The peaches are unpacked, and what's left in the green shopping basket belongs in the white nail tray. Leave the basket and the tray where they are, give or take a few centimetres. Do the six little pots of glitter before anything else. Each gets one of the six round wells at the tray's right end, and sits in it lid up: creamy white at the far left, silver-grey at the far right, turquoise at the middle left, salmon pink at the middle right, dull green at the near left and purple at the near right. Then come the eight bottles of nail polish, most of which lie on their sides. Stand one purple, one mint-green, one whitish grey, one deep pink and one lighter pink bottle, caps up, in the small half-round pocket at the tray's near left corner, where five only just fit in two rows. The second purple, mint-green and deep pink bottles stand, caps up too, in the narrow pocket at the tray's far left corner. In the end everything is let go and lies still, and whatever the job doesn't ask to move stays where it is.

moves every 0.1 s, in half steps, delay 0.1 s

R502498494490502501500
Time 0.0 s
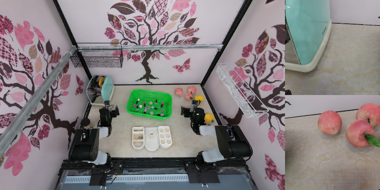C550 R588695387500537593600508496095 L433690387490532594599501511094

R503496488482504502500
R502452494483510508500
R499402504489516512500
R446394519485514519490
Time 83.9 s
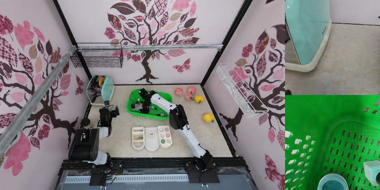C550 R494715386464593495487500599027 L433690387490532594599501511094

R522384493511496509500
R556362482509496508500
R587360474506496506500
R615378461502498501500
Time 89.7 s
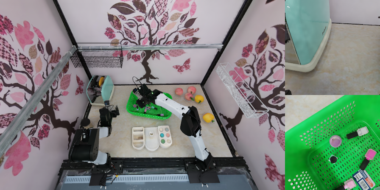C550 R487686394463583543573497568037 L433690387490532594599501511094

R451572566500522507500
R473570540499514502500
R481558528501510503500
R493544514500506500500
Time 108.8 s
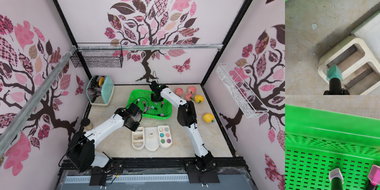C550 R527705412501594535600499499030 L483694344517597520580498441014

R504502501 L502504501
L503504499
R504498501 L503504499
R503494502
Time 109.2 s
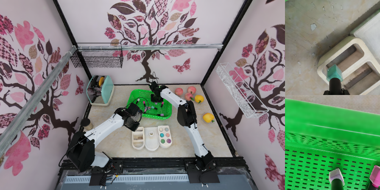C550 R527707411501594534600499500030 L483695344518597519580497440014

R502492504
R502492504
R502492501
R500492500
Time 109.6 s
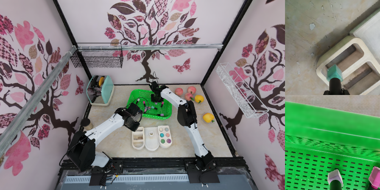C550 R527707412501594534600499500030 L483695344517597518580497440014

R500492500
R500492500
R500492500 L502506504
R500492500 L504512508499500502490
R500494500 L503518507496500502490
R500494500 L502522504495500504490
R500494500 L502516504
R500494500 L502514504496500502490
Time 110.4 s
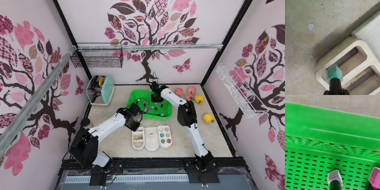C550 R527707412501594534600499500030 L483698345516598516580497440014

R500494500 L502514501
R500494500 L500516500496500502490
R500494500 L502514501496500502490
L500516500
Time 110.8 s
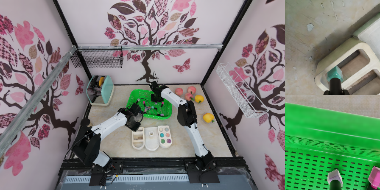C550 R527706412501594535600499500030 L484700345515598514580497440014

L500518500495500504490
L500516500
L498518499495500504490
L498516499
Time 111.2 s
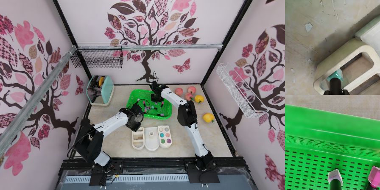C550 R527706412501594535600499500030 L484703346513598512580497440014

L495518497494500506490
L493518496496500507490
L487514494494500508490
L483506493498500511490
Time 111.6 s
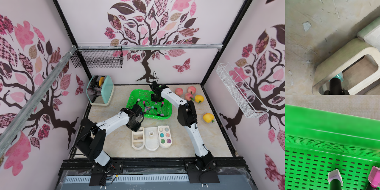C550 R527706412501594535600499500030 L484706345511599510580497440014

L481502492498500511490
L481500489496500509490
L484498492498500506490
L489494495
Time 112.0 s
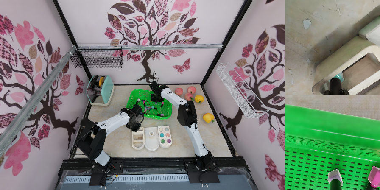C550 R527706412501594535600499500030 L483706345510599509580497440014

L491494496
L491494496
L491494496
L491494496
L492492497
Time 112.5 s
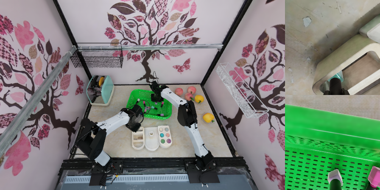C550 R527706412501594535600499500030 L482706345509599508580498440014

L496492499
L499492502
L501492503
L501494503
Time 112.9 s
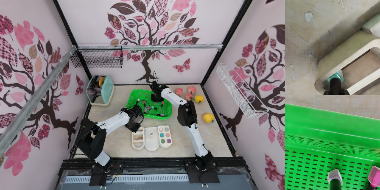C550 R527706412501594535600499500030 L482706344507599508580499440014

L503494502
L503496502
hold
hold
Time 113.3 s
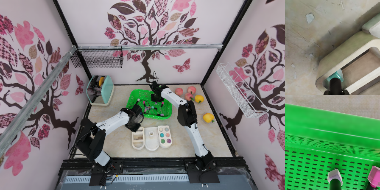C550 R527706412501594535600499500030 L482705344508599509580499440014

hold
R499500502500500500479 L500500500501500498517
R500500500500500500479 L500500500500500500517
R502502494498500499490 L498502496499500502513
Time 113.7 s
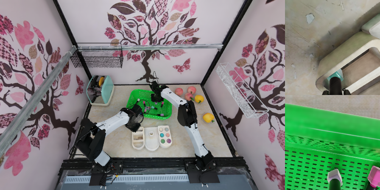C550 R527706412501594535600499500014 L482705345508599509580499440029

R505504489495500497495 L494504491496500502500
R505486489495500497495 L497484498
R505466489493498496495 L501466506
R496420495502496501490 L510432536503498495500
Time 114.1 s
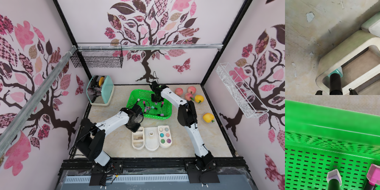C550 R528704411502594533600498500014 L482702345508599509580499440029

R486390500511494505490 L513412559508496488500
R471388464511488505490 L509406590509494487500
R456382429509482504490 L508412611508494488500
R439386389507474504490 L499428627504496491500
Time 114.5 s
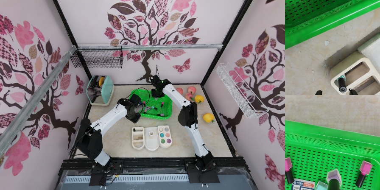C550 R525683408496591541600503504014 L485681365516596523583499444029

R419394362507468504490 L490440633504498491500
R419426340502464501490 L470444639511496491506
R425454339498462499490 L455444643518494488506
R435480338497462498490 L435460615521490490500
